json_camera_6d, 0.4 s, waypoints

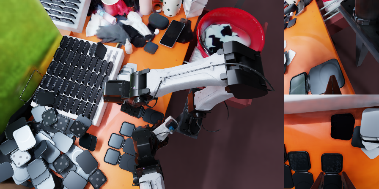R -41 41 722, -15 24 96, 36 -89 28, 31. L 64 113 734, 31 -54 78, 73 67 17, 0. Camera 770, 0 -29 -96
{"right": {"position": [-0.041, 0.041, 0.722], "rotation": [-0.919, -0.392, -0.050, 0.364, -0.889, 0.280], "gripper": 0.031}, "left": {"position": [0.064, 0.113, 0.734], "rotation": [0.613, -0.516, -0.598, 0.726, 0.667, 0.168], "gripper": 0.000}}

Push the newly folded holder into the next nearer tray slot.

{"right": {"position": [-0.081, -0.060, 0.691], "rotation": [-0.815, -0.355, -0.458, 0.244, -0.927, 0.284], "gripper": 0.030}, "left": {"position": [0.064, 0.113, 0.734], "rotation": [0.613, -0.516, -0.598, 0.726, 0.667, 0.168], "gripper": 0.000}}
